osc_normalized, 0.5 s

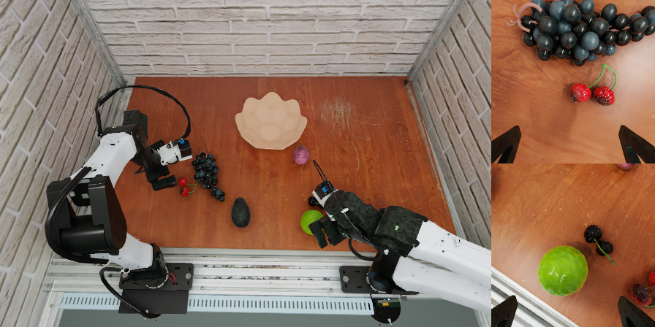R 137 -159 105, 43 27 -86, 53 -85 0, 92. L 292 292 87, 18 -25 -95, -92 -38 -7, 92. Camera -131 34 862, 50 3 -86, 2 -100 -2

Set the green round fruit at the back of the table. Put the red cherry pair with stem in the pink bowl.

[-0.050, 0.031, -0.054, 0.001, 0.020, 0.018, -1.00, -0.041, -0.043, -0.007, 0.023, 0.040, -0.086, -1.00]
